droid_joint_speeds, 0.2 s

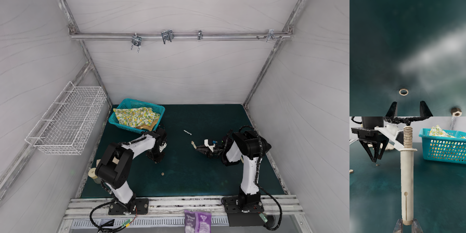R joints 9 123 30 76 -71 -19, 304 -89 58, 16 98 -10, 99 -15 5, 10. L joints -28 97 58 -52 0 2, 240 170 34, -3 0 -100, -49 -87 1, 24. Camera -126 68 882, 65 -2 -76, -2 -100 1

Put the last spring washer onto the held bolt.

[0.00, 0.00, 0.00, 0.00, 0.00, 0.00, 1.00, 0.00, 0.00, 0.00, 0.01, 0.00, 0.00, 0.74]
